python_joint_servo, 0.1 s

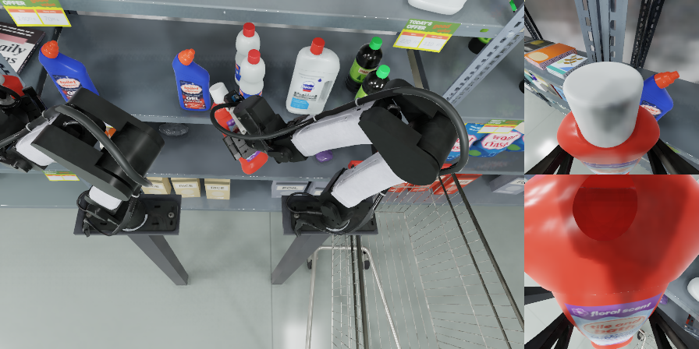R joints 53 78 21 8 15 7, 216 -13 -282, 58 35 -74, 61 -78 10, 79. L joints 65 66 20 19 33 14, 218 481 -172, 81 46 -37, 50 -87 1, 75. Camera -253 10 476, 42 -9 -90, -2 -100 9
right.servo_j([0.918, 1.369, 0.362, 0.137, 0.254, 0.127])
right.gripper.move(0.079)
left.servo_j([1.135, 1.143, 0.346, 0.338, 0.576, 0.245])
left.gripper.move(0.075)

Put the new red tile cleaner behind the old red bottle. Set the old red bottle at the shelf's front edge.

right.servo_j([1.086, 1.560, 0.553, 0.357, 0.482, 0.234])
right.gripper.move(0.039)
left.servo_j([1.135, 1.143, 0.347, 0.338, 0.575, 0.245])
left.gripper.move(0.035)
